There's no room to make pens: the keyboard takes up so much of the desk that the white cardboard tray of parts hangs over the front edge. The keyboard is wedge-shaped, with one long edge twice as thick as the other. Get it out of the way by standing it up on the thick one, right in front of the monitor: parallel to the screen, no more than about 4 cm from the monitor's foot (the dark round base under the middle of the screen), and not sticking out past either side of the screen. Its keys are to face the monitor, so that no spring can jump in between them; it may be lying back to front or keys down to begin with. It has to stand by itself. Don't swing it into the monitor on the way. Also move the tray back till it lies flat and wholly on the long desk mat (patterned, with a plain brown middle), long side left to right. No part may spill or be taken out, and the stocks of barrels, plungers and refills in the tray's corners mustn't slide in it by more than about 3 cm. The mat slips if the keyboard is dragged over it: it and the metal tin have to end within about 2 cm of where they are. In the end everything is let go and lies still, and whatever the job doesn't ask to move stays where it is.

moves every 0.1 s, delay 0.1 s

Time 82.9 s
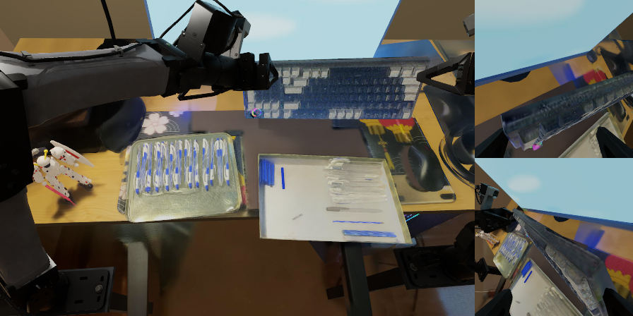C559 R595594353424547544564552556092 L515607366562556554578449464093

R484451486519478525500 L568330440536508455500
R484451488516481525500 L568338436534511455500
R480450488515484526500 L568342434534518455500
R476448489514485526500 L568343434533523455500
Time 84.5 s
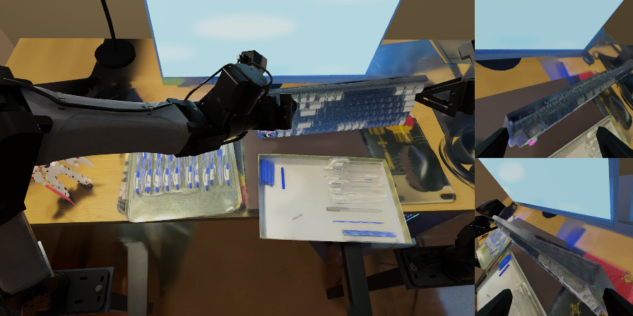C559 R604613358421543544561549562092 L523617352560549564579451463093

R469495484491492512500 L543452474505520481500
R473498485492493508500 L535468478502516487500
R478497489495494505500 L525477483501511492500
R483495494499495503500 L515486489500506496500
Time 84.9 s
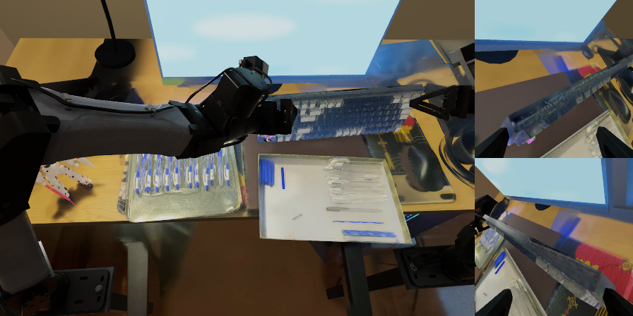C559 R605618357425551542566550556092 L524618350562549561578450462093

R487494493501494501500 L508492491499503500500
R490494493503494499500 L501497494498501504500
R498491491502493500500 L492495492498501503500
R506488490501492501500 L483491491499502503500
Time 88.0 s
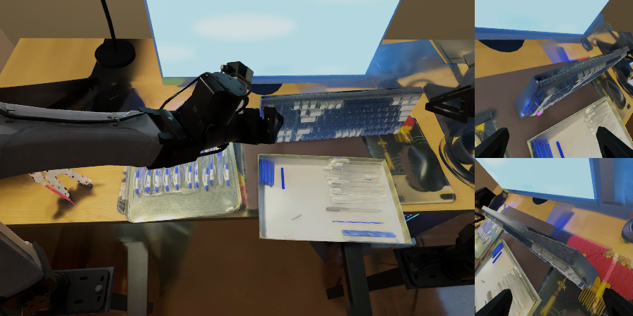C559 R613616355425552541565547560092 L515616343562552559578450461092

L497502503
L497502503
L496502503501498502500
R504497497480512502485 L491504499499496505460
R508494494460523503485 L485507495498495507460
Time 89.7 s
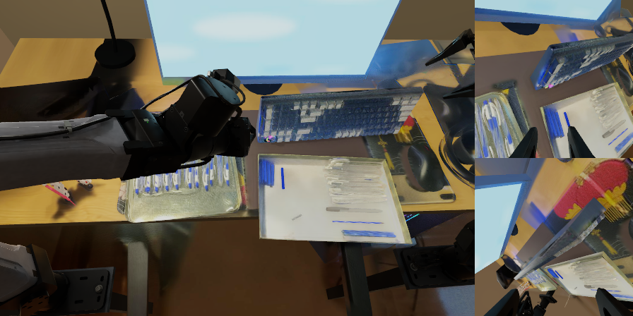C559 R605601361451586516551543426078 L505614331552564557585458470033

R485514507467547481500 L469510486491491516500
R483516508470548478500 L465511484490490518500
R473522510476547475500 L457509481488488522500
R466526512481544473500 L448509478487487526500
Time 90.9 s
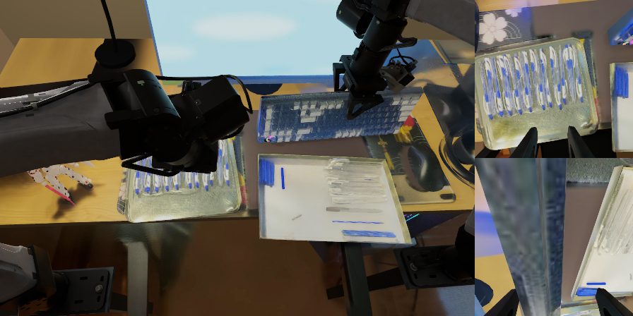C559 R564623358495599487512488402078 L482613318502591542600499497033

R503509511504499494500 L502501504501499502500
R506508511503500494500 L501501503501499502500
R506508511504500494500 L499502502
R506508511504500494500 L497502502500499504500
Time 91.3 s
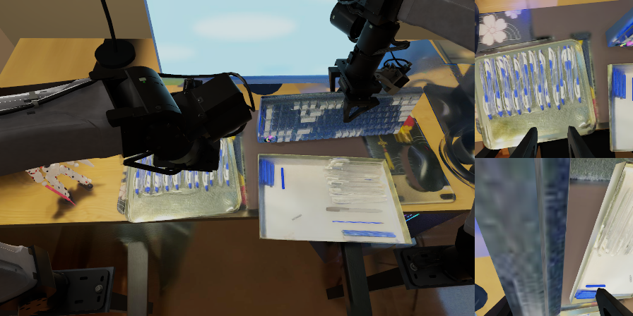C559 R564623358495599487513487402078 L482613318503590543600498496033

R506508511504500494500 L496502502500499504500
R505508511504500494500 L495503501500499504500
R506508511504500494500 L495503501500499504500
R506509511504500494500 L495503501500499504500
R506509511504500494500 L495503501500499504500
R506508511504500493500 L495503501500499504500
R506508510503500493500 L495503501500499504500
R506508510503500493500 L495502501500499504500
R506508510503500493500 L496503501500499504500
R506508510503500493500 L497503501500499504500
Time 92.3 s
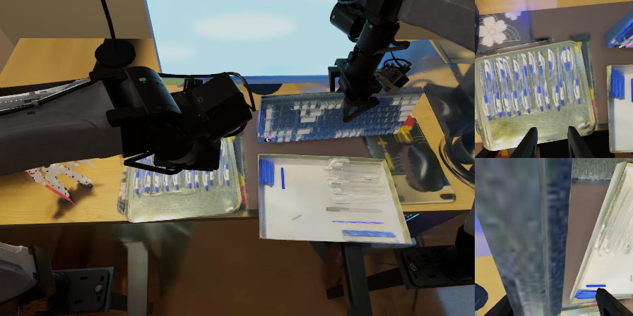C559 R563623358495599487513488402078 L482613318503590543600498497033

R506508510503500493500 L497503501499499503500
R506508510503500494500 L498503500499499503500
R505507507503500494500 L498503500499499503500
R504504505502500496500 L498503500499499503500
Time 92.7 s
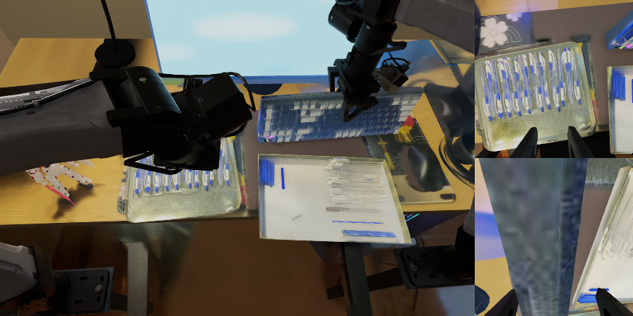C559 R564625360498599488512488401078 L482613319503590544600498497033

R502503505502500497500 L498503500499499503500
R502502504 L498503500499499503500
R501502504 L498503500499499503500
R501502503 L498502500
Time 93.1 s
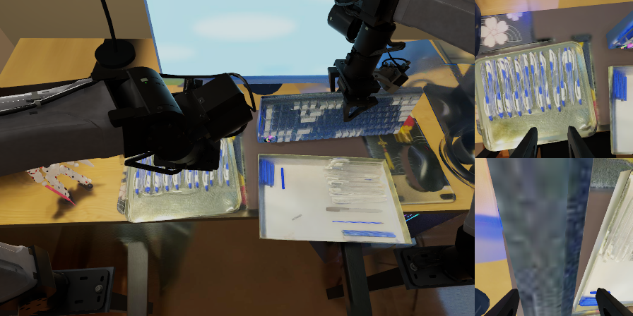C559 R565625360499599488512489401078 L482614319501590543600500497033

R501502503
R501503503
R501503503
R501502503 L501498500
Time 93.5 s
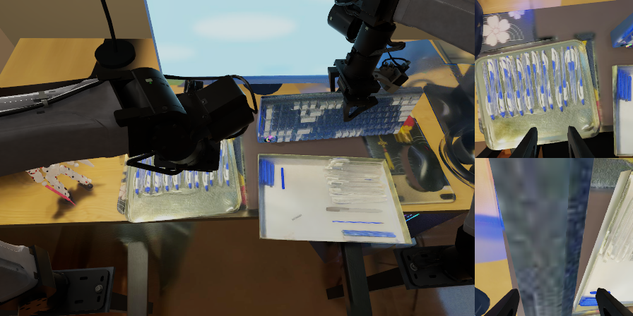C559 R565625360499599488512489401078 L482614319500590543600501497033

R501502503
R501502503
R501503503
R501502503
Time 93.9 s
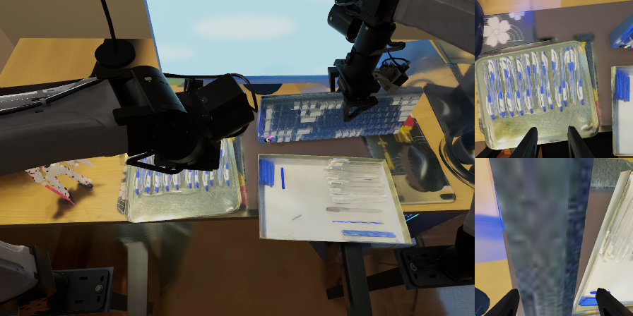C559 R565625360499599489512489401078 L482613319500590543600501498033

R501502503
R501502503
R501502503
R500502502501500499495
R500502502501500499495
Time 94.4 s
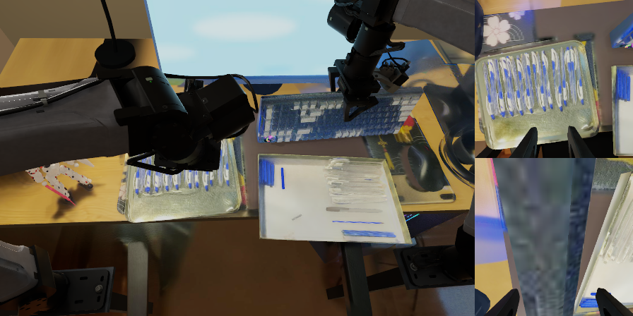C559 R565625360500599489512489401076 L482613319500590543600501498033

R500502502501500499490
R500502502501500499490
R500502502501500499490
R500502502501500499490
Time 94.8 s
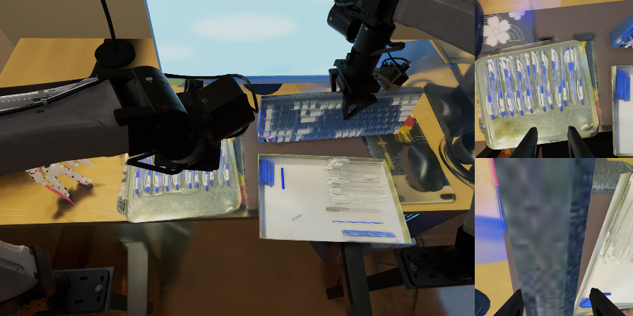C559 R565625360500599489512489401064 L482613319500590543600501498033

R500501502501500499490
R500501502501501500490
R500501501501501500490
R500501501501501500490
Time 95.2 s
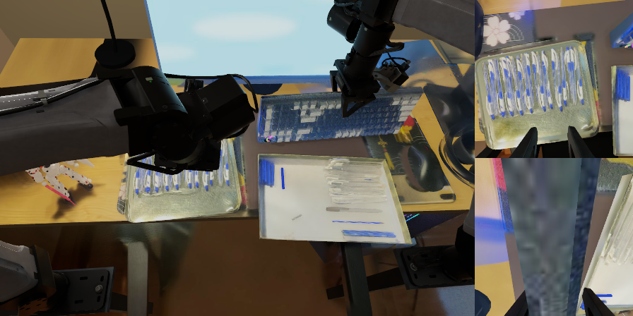C559 R565625361500599490512490401048 L482613319500590543600501498033

R500500500500500500490
R500501499500501500490
R500500499500501500490
R500500499500500500490
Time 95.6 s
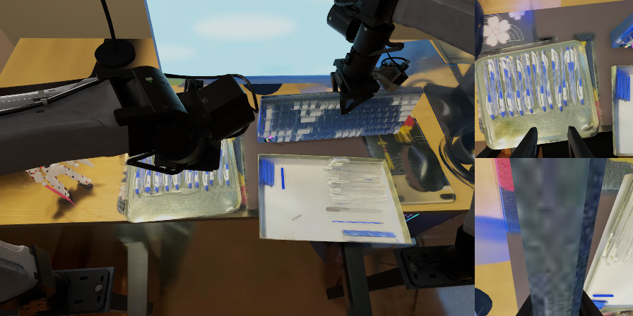C559 R565625361500600490513490401033 L482613319500590543600501498033

R501501499500501500490
R501500499500501500490
R500500499500500500495
R500500499500500500495
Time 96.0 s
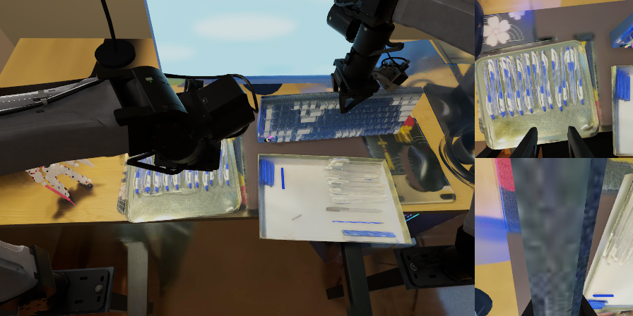C559 R565625361500600490513490401030 L482613319500590543600501498033

R502489493499501499495
R504478486497501499505
R504467490500501500500
R504456493503502501500
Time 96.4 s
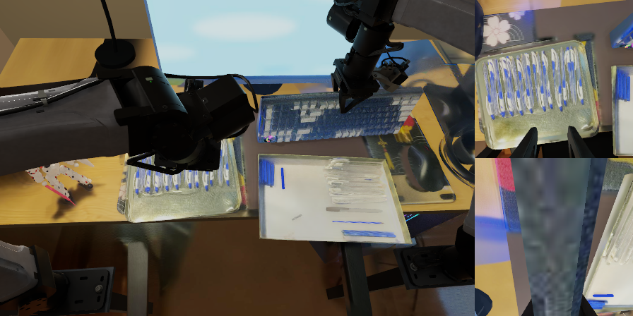C559 R565625361501599489512489401030 L482613319500590543600501498033

R501448503513503503500
R497444512522504506500
R496444501522500506500
R496438490523496507500
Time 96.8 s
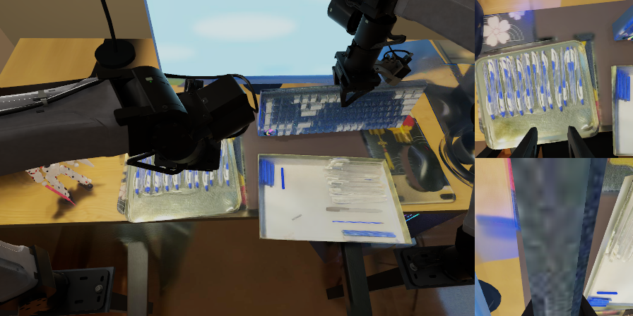C559 R565621364502600497511496401030 L482613319500590543600501498033

R495434475518483508500
R496435466512472507500
R494446465510462506500
R494459465508457505500
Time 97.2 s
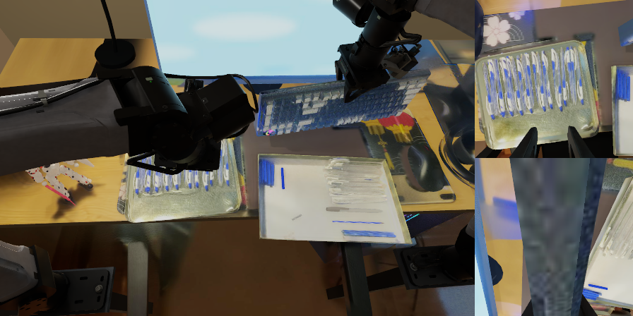C559 R562612359499600505526505404030 L482613319500590543600501498033

R498468460505451503500
R499470458503447503500
R502469461502443502500
R505468463501440501500
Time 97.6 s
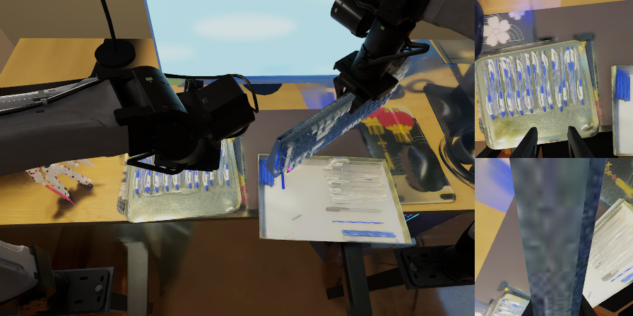C559 R560612347501600501571500429030 L482613319500590543600501498033

R509468470500437499500
R512469477499436497500
R514470485500435494500
R514469492502434492500
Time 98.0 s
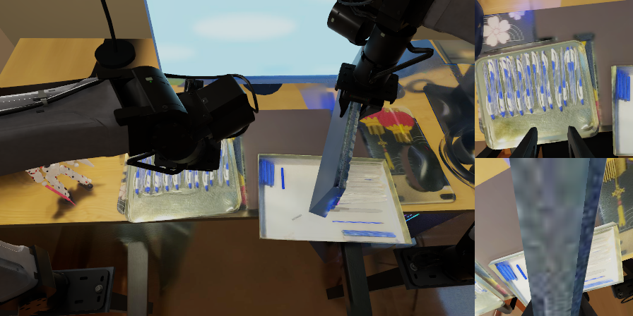C559 R561611340506600496598493481030 L482613319500590543600501498033

R511469501506434491500
R509471506508434490500
R507474509510436489500
R503475512512437489500
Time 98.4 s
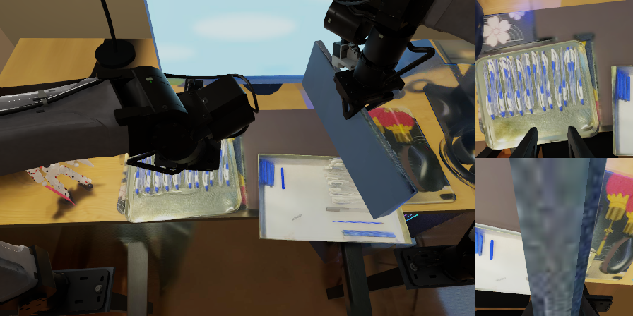C559 R562609340513599504590486541030 L482613319500590543600501498033

R498474515515438491500
R494473518517439494500
R492471522518441498500
R492464525519444501500
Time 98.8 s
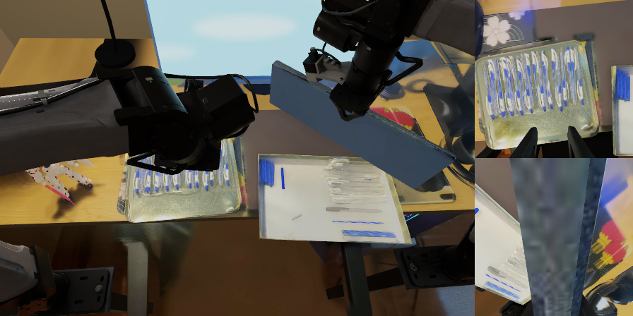C559 R561612342516598514551480584030 L482613319500590543600501498033

R491457529521448504500
R490453532522452506500
R491453537522459508500
R490453542521465510500
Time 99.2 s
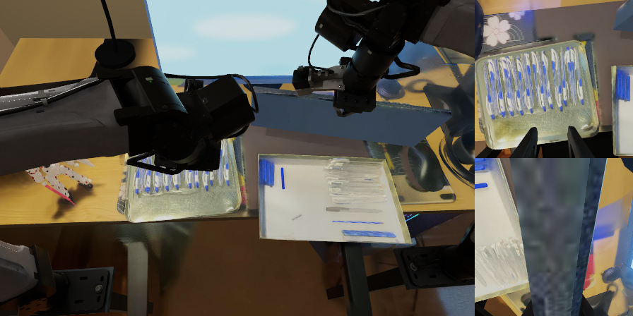C559 R560611347508597523506477597030 L482613319500590543600501498033

R490460540519474512500
R489466536517481513500
R490475527511491513500
R493485518504500512500
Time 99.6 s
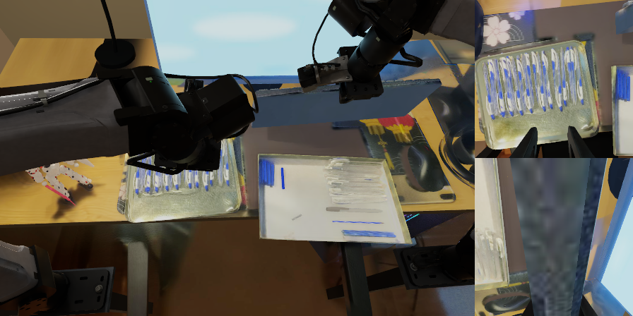C559 R562611355501596526488474596030 L482613319500590543600501498033

R493492511499502510500
R493497508496502509500
R491495509497501509500
R488489512501501510500
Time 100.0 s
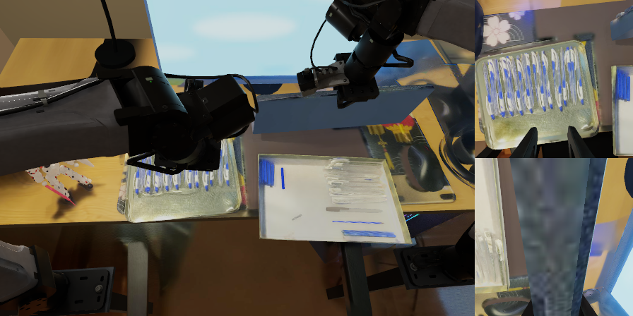C559 R563620355503599515490486598030 L482613319500590543600501498033

R487484517506501511500
R485482520511501512500
R488487515509501510500
R492495509506501508500
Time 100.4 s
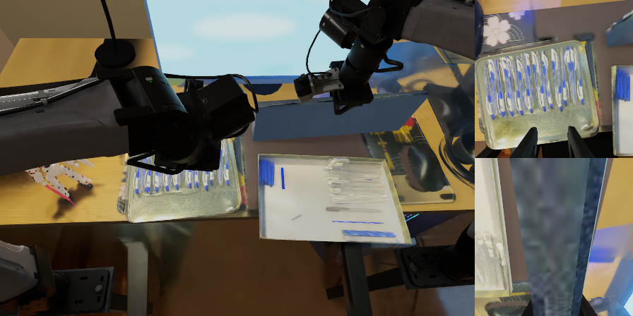C559 R562623356503599513490488599030 L482613319500590543600501498033

R497500500501501505500
R501503494497501503500
R500502493497500502500
R500503491496499502500
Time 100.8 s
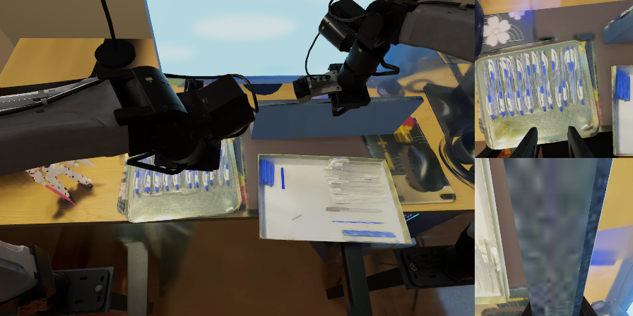C559 R563625356503599512492488599030 L482613319500590543600501498033

R499503491496499502500
R499503491496499502500
R499503492496500502500
R500503491496500502500
R499503491496499502500
R499503491496499502500
R499503491496499502500
R500502491496499502500
R500503492496499502500
R499502492496500502500
R499503491496500502500
R499502492496500502500
R500502492496499502500
R482498499496494518500
R465494506497489534500
R464491505497487544500
R464487503498487549500
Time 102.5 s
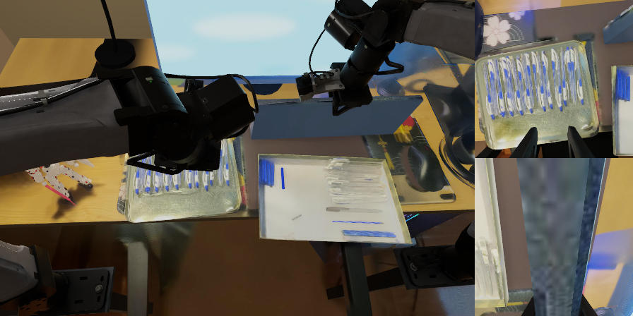C559 R563625357489599508491491599030 L482613319500590543600501498033

R471489501500490544500
R478491499500492538500
R490498496498496524500
R501505493496500512500
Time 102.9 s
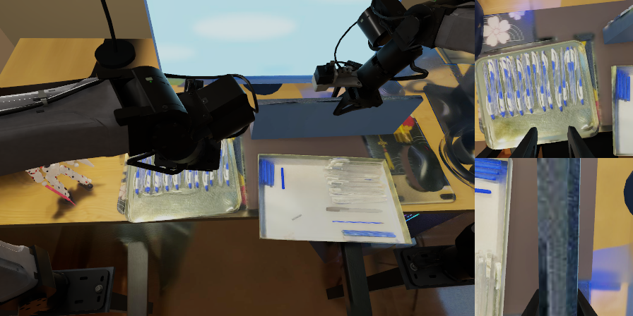C559 R563625357463593506492491599030 L482613319500590543600501498033

R494490496500500507500
R488474499504500506500
R479457503507498511500
R473439506509496518500
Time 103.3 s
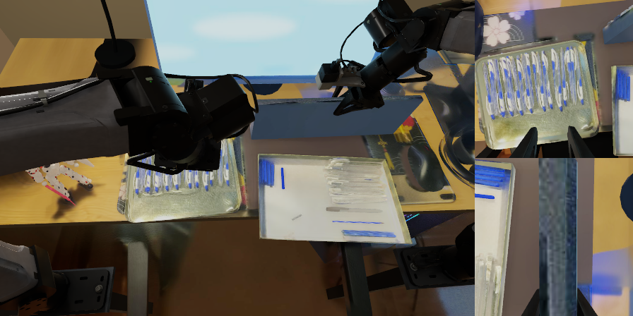C559 R562625356459591505493491599030 L482613319500590543600501498033

R473431507510496518500
R472426511513496519500
R470431518514496520500
R470438522514497520500
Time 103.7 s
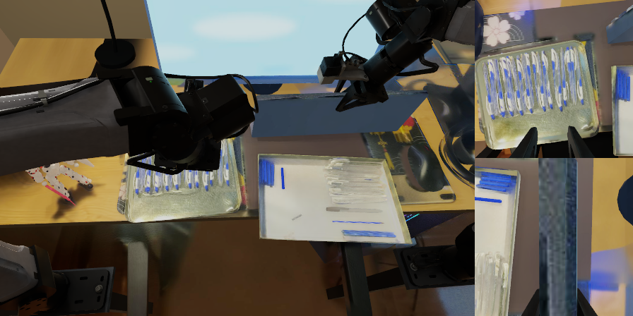C559 R562619357459591505492491599030 L482613319500590543600501498033

R466446525511498518500
R462452529508499517500
R451453533506499516500
R443451533506500516500
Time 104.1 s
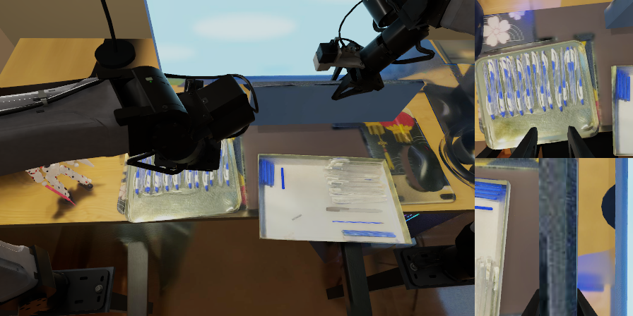C559 R558618363459591505494492599030 L482613319500590543600501498033

R436447532508499517500
R433445529510498517500
R439442527513497518500
R446440527516496520500
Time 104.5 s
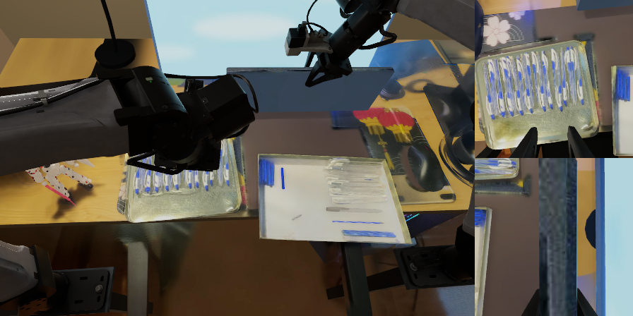C559 R541617373457590505493491599030 L482613319500590543600501498033

R459441525518496520500
R467442523519496521500
R473447521518497520500
R474451522519497521500
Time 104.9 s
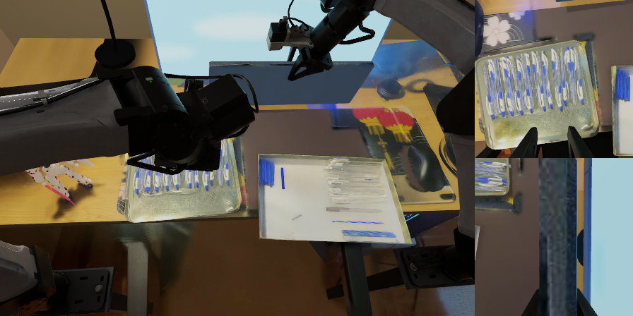C559 R536617376455589507491488599030 L482613319500590543600501498033

R475458520518497520500
R477461517516497519500
R484465511512498515500
R488470509510499511500
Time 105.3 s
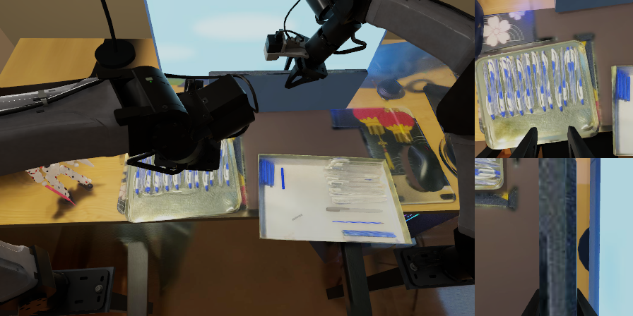C559 R535625376456590505491489599030 L482613319500590543600501498033

R497479504506500506500
R504493498502501501500
R509500495499501497500
R514508493497502494500
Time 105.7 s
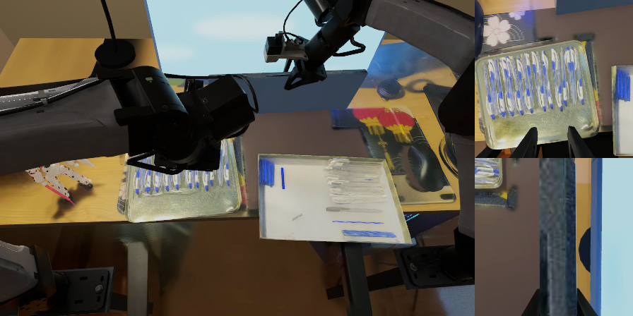C559 R535625376455589506491489599030 L482613319500590543600501498033

R513507494497502494500
R512506494497502494500
R512506493497502495500
R512506494497502495500
R512506494497502495500
R512506494497502495500
R512506494497502495500
R512506494497502495500
R512506494497502495500
R511506494497502495500
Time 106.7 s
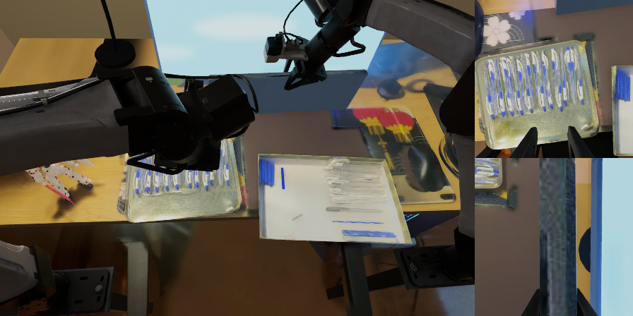C559 R535625376455589506491488599030 L482613319500590543600501498033

R511505494497501495500
R511506494497501495500
R511506494497501495500
R511506494497501495500
